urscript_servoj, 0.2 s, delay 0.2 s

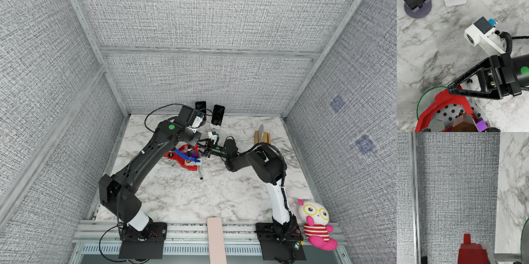R joints 32 131 62 71 -41 91, 400 72 125, 30 95 2, 2 2 -100, 54. L joints -31 93 94 -54 0 1, 359 86 260, 51 -31 -80, -52 -85 -1, 42. Camera -100 82 882, 62 -2 -79, 0 -100 2
servoj([0.5575, 2.2828, 1.0852, 1.2372, -0.7184, 1.5834]) # right
rq_move(115) # right
servoj([-0.5382, 1.6162, 1.6323, -0.9476, 0.0034, 0.0106]) # left
rq_move(146) # left

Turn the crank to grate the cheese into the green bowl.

servoj([0.5560, 2.2827, 1.0918, 1.2115, -0.7167, 1.5864]) # right
rq_move(114) # right
servoj([-0.5351, 1.6313, 1.6075, -0.9356, 0.0158, 0.0161]) # left
rq_move(147) # left
